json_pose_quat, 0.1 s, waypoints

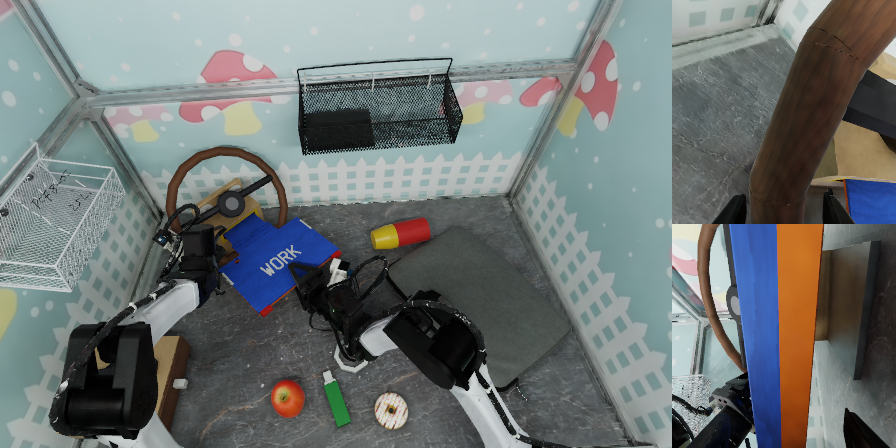R 426 108 100, 73 68 -3, -5 2 -100, 61. L 493 347 129, 75 37 -56, 64 -62 45, 43. Camera -50 1 861, 64 0 -77, -4 -100 -3
{"right": {"position": [0.426, 0.108, 0.100], "rotation": [0.646, -0.649, 0.302, -0.264], "gripper": 0.061}, "left": {"position": [0.493, 0.347, 0.129], "rotation": [0.027, 0.769, 0.433, 0.470], "gripper": 0.043}}

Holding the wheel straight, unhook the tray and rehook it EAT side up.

{"right": {"rotation": [0.644, -0.651, 0.305, -0.260], "gripper": 0.000}, "left": {"position": [0.492, 0.348, 0.129], "rotation": [0.022, 0.768, 0.436, 0.470], "gripper": 0.000}}
